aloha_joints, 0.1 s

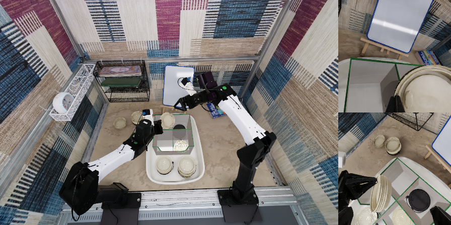R joints 27 106 122 -62 -27 -1, 387 -26 336, 34 68 -65, 69 -65 -32, 92. L joints -33 74 42 13 -7 -32, 360 97 219, 84 -42 -34, -23 -85 47, 1. Camera -138 43 891, 64 0 -77, -3 -100 -2
[-0.573, 1.291, 0.736, 0.222, -0.117, -0.553, 0.01, 0.476, 1.846, 2.122, -1.079, -0.463, -0.012, 0.99]

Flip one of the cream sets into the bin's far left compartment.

[-0.534, 1.461, 0.733, 0.714, -0.099, -0.621, 0.00, 0.499, 1.890, 2.125, -1.016, -0.439, 0.009, 1.00]
